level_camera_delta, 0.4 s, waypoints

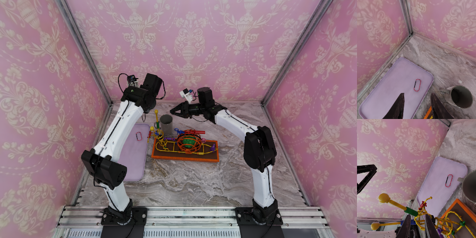R -28 627 550, -96 26 9, 28 88 38, 20. L -200 540 530, -48 64 61, 83 10 54, 36. Camera 882, 0 78 63, 100 0 0

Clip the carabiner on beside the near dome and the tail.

R557439509565539490501 L438546518510458445514
